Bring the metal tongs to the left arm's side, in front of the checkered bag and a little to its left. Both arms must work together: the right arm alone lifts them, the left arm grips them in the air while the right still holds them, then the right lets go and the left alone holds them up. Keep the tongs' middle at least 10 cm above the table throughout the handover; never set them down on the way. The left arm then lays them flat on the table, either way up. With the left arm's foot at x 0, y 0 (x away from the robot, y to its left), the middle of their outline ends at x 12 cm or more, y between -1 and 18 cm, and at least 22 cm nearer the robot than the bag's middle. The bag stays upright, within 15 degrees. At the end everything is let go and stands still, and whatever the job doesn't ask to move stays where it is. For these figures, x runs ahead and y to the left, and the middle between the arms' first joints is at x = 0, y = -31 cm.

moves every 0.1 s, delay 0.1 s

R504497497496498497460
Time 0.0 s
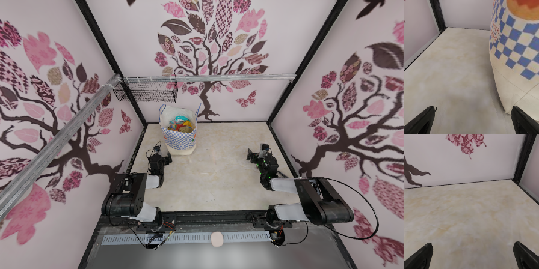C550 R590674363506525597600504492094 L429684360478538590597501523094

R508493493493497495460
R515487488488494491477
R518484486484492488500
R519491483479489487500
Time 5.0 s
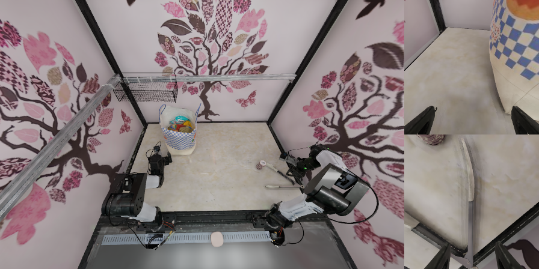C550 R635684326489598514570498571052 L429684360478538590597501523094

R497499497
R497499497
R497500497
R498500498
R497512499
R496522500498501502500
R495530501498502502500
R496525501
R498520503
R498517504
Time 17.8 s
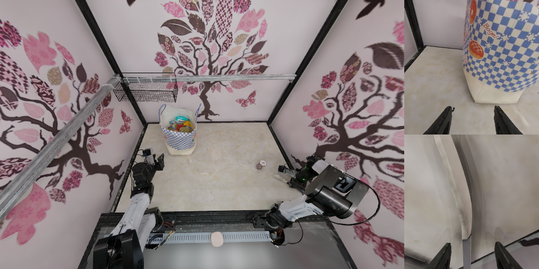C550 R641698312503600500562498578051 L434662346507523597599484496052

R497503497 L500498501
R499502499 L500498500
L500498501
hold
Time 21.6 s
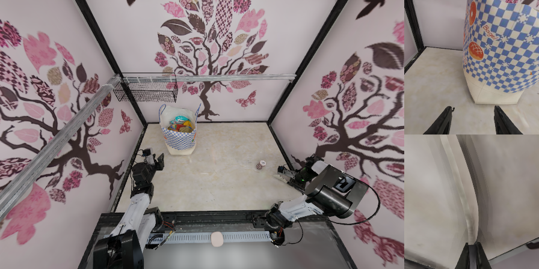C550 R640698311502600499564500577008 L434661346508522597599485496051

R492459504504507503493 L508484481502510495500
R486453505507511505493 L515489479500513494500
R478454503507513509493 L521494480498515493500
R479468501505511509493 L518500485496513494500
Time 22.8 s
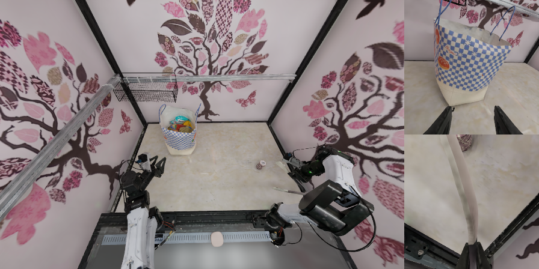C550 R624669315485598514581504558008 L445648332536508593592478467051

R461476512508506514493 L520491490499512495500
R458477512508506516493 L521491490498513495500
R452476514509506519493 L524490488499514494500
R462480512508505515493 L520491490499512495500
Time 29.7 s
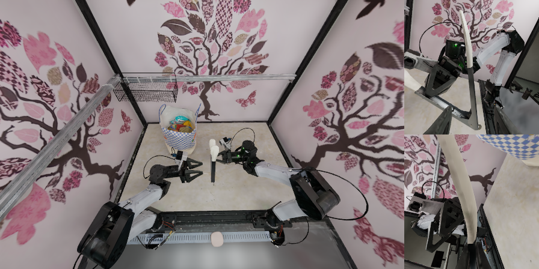C550 R512647330400507498506594534008 L502635310599484507502469405051

R497489499508499504493 L530496501
R498491500507500503493 L519497507502496500500
R499493501505500502493 L515500511501495500500
R499496501503500502493 L515501510501495501500
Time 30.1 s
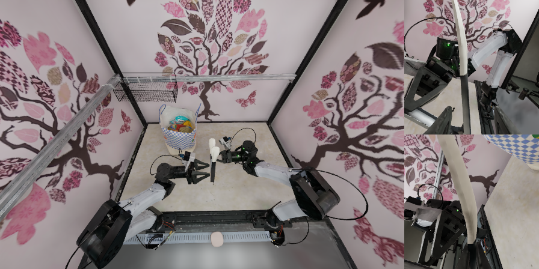C550 R512645330400505497503592538008 L509634309599484505499469405051

R499496500 L517500507501497500500
R499497500 L514498506502497500500
R499498500 L511499507501496500500
L510498506502496500500
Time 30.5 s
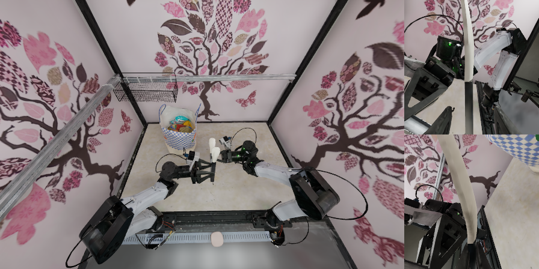C550 R511645330400504497502591540008 L514634309599485505500469405051

L510498505502497500500
L510498506502497500500
L509499506
L506499505
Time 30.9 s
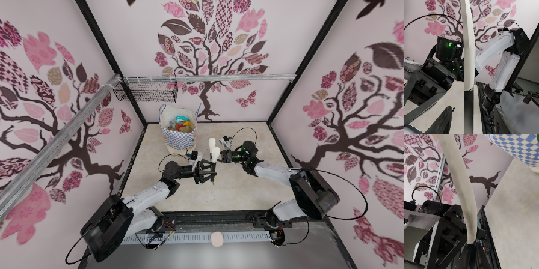C550 R511645330400503497502591541008 L517634309599485506501469405051

L503499505
L502499504
L501499504
L501499503
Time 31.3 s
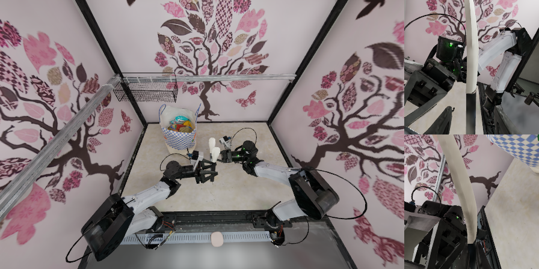C550 R511644330400503497501591541008 L518634310599485507502469405051

L501499503
L501499503
L501499503
L501499503
L501498503
L501498502
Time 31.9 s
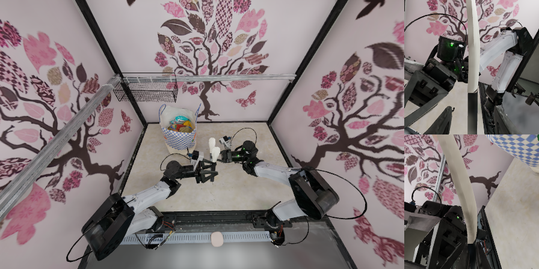C550 R511644330400503497501591540008 L518634310599486508503469405051

L500498501
hold
hold
hold
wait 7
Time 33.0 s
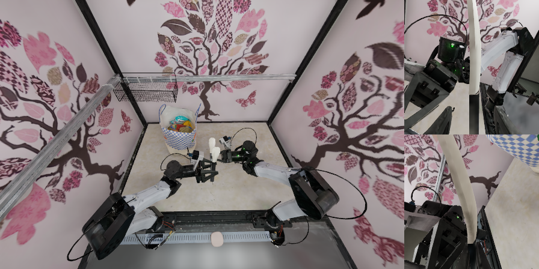C550 R511644330400503497501591540008 L518634310599485508503470405051

hold
hold
hold
L500500500500500500460
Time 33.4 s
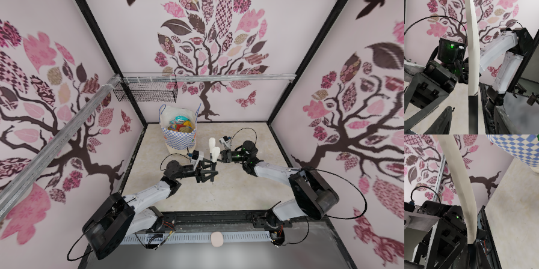C550 R511644330400503497501591540008 L518633310599485508503470405051

L500500500500500500460
L500500500500501500467
L500500500500500500487
L500500500500501500491
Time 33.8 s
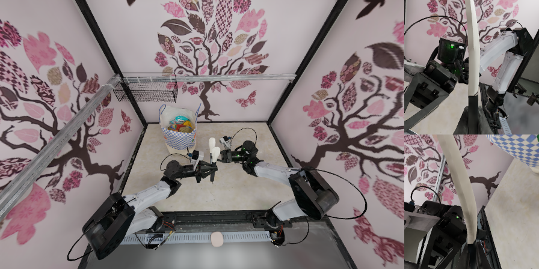C550 R511644330400503497502591541008 L518633310599485508503470405009

L501500499500501500491
L501500499500501500491
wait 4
R500500500500500499540
R500500499500500499540
R500500499500500499532
R501502499500500499506 L499497498
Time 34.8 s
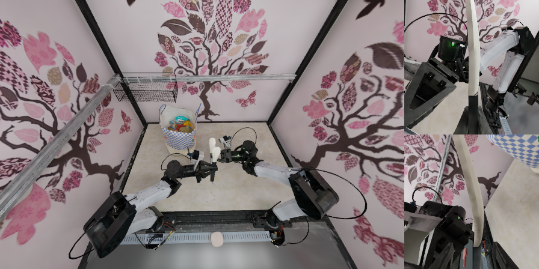C550 R511644330400503497501591541049 L518634311599486508503470405009

R502502499 L499497499
R502501500 L499497499
R502501500 L499497499
R502501500 L499497499
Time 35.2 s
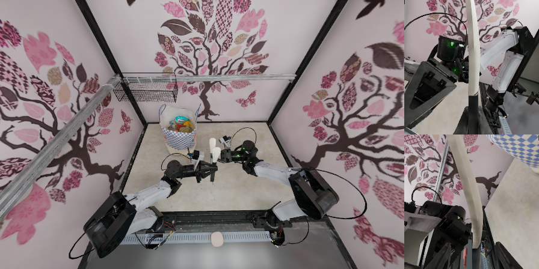C550 R511644330400503497501591541052 L518634311599486507502470405009

R502502500 L499497499
R502502500 L500497499
R510501500 L486498499500498502491
R519501501 L473499499500495505491
R528500500 L460502499501493511491
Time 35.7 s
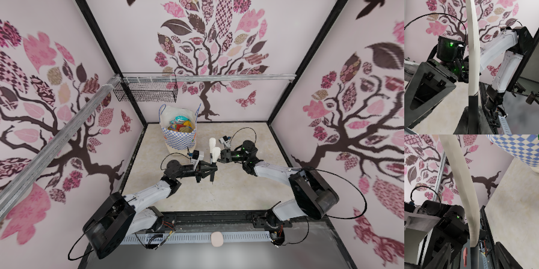C550 R512644330400503497502592540052 L515632311599486509504471404009

R534501499 L456511498500492516491
R531503495 L462524498496493519491
R530505493 L464532499493494522491
R531506493 L463533499492494523491
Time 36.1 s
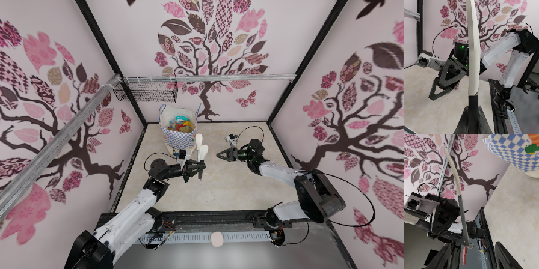C550 R521643332400503499502591542052 L501629312598496520519478404009

R530506493 L465530497493495521491
R520505493 L464530493493496521491
R510505491498497500500 L462533490492497522491
R505506492498498500500 L466531489492498519491
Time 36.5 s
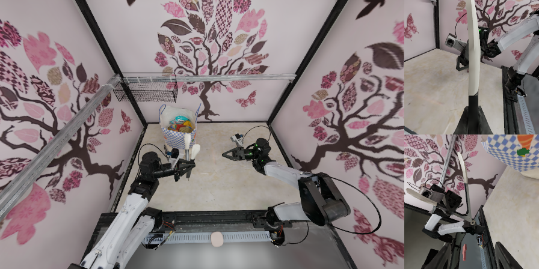C550 R527642332400503498502591542052 L488633315594516532534482408009

R504506493 L466532485492499519491
R504505494 L466534482491500519491
R504505495 L471529482492501516491
R504504495 L470529482492501517491
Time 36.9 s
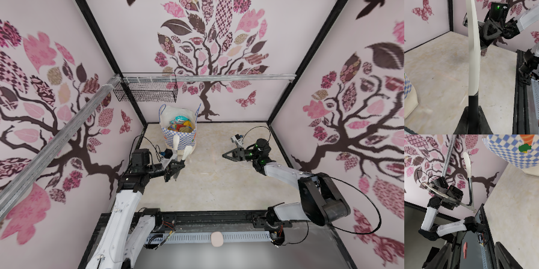C550 R528643332400503497501591541052 L475638316586534538545487412009

R504504496 L469531481492500519491
R504504496 L472525482494500517491
R504504496 L471526483493500517491
R504504496 L470529483492500518491
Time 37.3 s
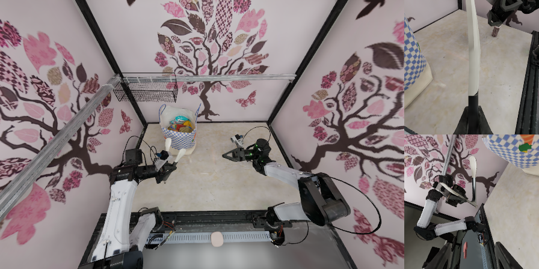C550 R528643332400503497501591541052 L465645315576551540551492414009

R504504496 L473526485492500515491
R503503497 L473528485491501516491
R502500498 L472529486490501517491
R501498499 L474527487490500515491
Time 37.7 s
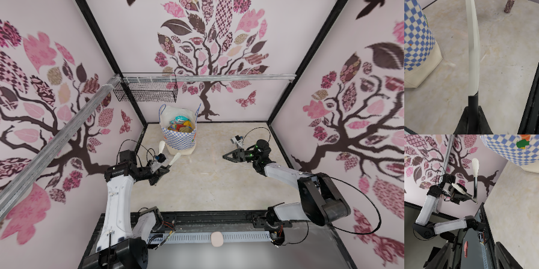C550 R528644331400503497501592540052 L454653315564566541555499416009

R501498499 L473530487490500515491
L473533487489501516491
L475534488489501515491
L476539488488502515492
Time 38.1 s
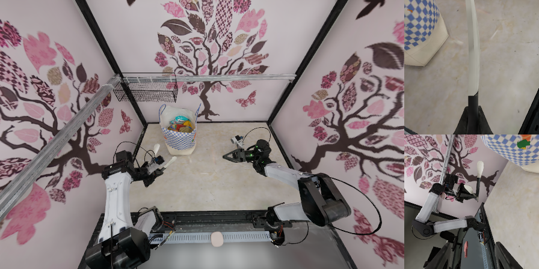C550 R528644331400503497501592540052 L445660314550578537556504417009

L475543488488502515492
L475544488487502514492
L477546488487502514491
L479548489488503515492
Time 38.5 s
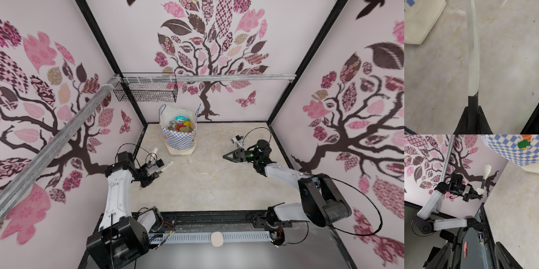C550 R528644331400503497501591540052 L436671314536588530554506416009

L481550488488504515492
L488537489490504510492
L493534490492504508491
L496532490493504506492
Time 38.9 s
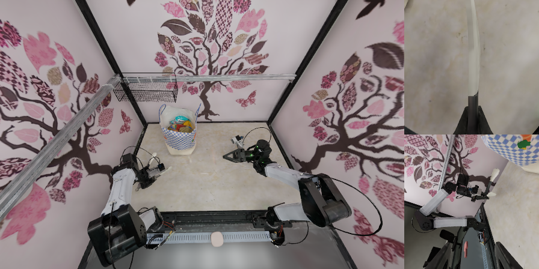C550 R528644331400503497501591540052 L430682314524594524551508415009

L500535488492504504492
L501533487491503503492
L502528488493503502492
L502523488494503502492
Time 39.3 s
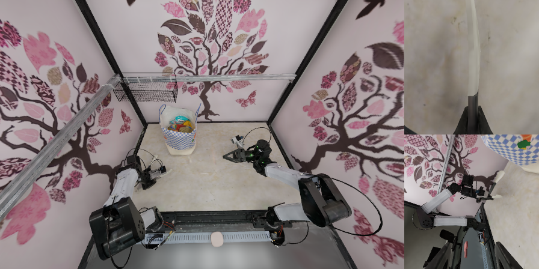C550 R528644331400503497501591540052 L428691314519596520549509413009

L504519487494502501492
L506518486493502499492
L507518485493502498492
L508519484493501497492
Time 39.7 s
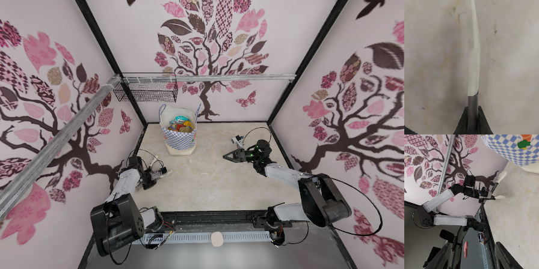C550 R528644331400503497501591540052 L427694315516597520548510413009

L508518483493501497492
L508517483493501497492
L508514484493501497492
L508512483493501497492
